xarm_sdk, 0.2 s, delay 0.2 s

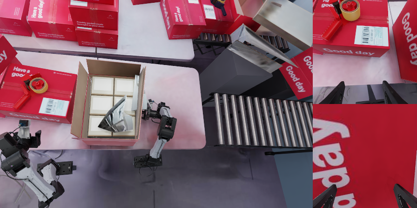R 355 -239 93, 22 96 -15, -17 -11 -98, 94. L 189 351 330, 67 -5 -74, -8 -100 -1, 61. Camera -9 -23 1415, 29 -25 -92, -8 -97 24
right.set_servo_cartesian([355.2, -238.6, 92.9, -98.5, 7.9, -13.9])
right.set_gripper_position(845)
left.set_servo_cartesian([189.1, 350.7, 329.6, -179.6, -42.2, -5.1])
left.set_gripper_position(552)

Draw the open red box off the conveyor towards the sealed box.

right.set_servo_cartesian([348.6, -235.7, 94.4, -98.4, 11.8, -13.8])
right.set_gripper_position(849)
left.set_servo_cartesian([189.1, 350.8, 329.6, -179.7, -42.1, -5.0])
